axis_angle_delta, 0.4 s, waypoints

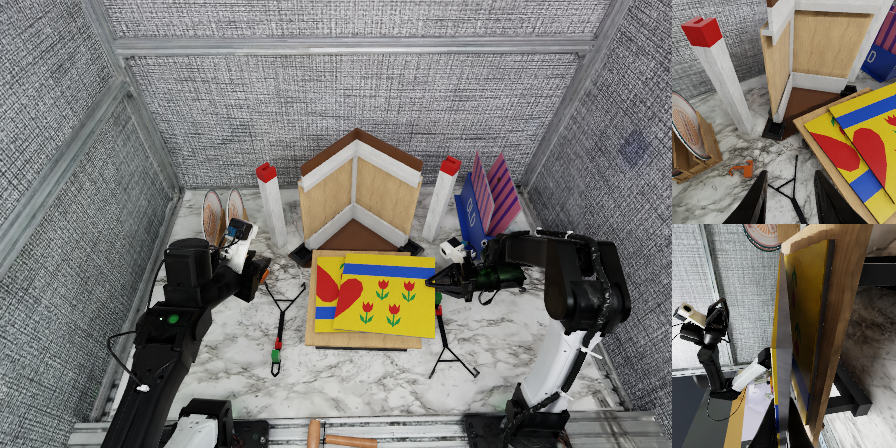R 291 -160 136, 0 99 -16, -1 -16 -99, 6. L 280 218 260, 78 -44 -45, -49 -87 0, 35. Camera -151 66 873, 65 -1 -76, -2 -100 0

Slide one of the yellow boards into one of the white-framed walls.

right position: 0.7 -2.1 4.4; rotation: 0.12 -0.91 -0.39 9.9; gripper: 0.0
left position: 0.5 0.0 0.7; rotation: -0.10 -0.99 0.02 2.2; gripper: 3.4
